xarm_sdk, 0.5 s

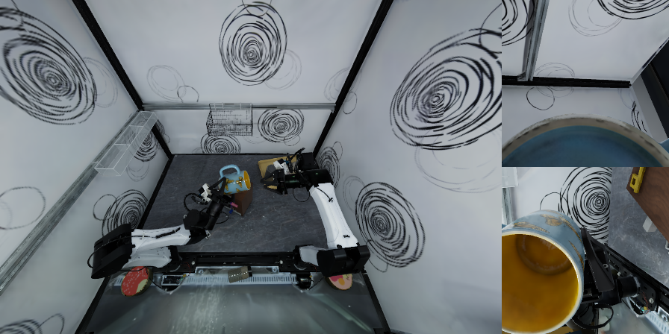R 237 -124 352, 11 94 -33, 0 -33 -94, 46. L 247 32 339, 83 -43 35, -21 33 92, 84. Camera -121 -57 892, 64 -1 -77, -1 -100 1
right.set_servo_cartesian([237.5, -124.2, 352.4, -109.3, -2.2, -6.0])
right.set_gripper_position(414)
left.set_servo_cartesian([246.7, 32.3, 338.6, 69.5, 10.4, 58.9])
left.set_gripper_position(756)

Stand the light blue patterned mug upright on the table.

right.set_servo_cartesian([237.5, -88.7, 341.5, -109.3, -2.0, -6.4])
right.set_gripper_position(404)
left.set_servo_cartesian([246.5, 31.5, 338.2, 69.6, 10.2, 58.7])
left.set_gripper_position(649)
